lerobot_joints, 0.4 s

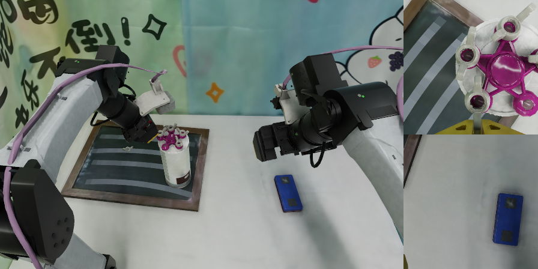R joints 18 71 82 -73 1 1, 262 -147 261, 44 13 -89, 29 -96 0, 90. L joints -3 87 84 -69 22 50, 319 155 214, 26 -39 -88, -83 -56 0, 4. Camera -118 -2 726, 65 5 -76, 7 -100 -1
{"right_j1.pos": 18.0, "right_j2.pos": 70.9, "right_j3.pos": 81.6, "right_j4.pos": -72.9, "right_j5.pos": 0.7, "right_j6.pos": 0.7, "right_grip.pos": 95, "left_j1.pos": -2.8, "left_j2.pos": 86.8, "left_j3.pos": 84.1, "left_j4.pos": -69.5, "left_j5.pos": 21.9, "left_j6.pos": 50.2, "left_grip.pos": 5}

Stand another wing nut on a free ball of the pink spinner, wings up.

{"right_j1.pos": 18.0, "right_j2.pos": 70.9, "right_j3.pos": 81.6, "right_j4.pos": -72.9, "right_j5.pos": 0.7, "right_j6.pos": 0.7, "right_grip.pos": 95, "left_j1.pos": -3.0, "left_j2.pos": 86.7, "left_j3.pos": 83.9, "left_j4.pos": -69.7, "left_j5.pos": 22.0, "left_j6.pos": 50.5, "left_grip.pos": 0}
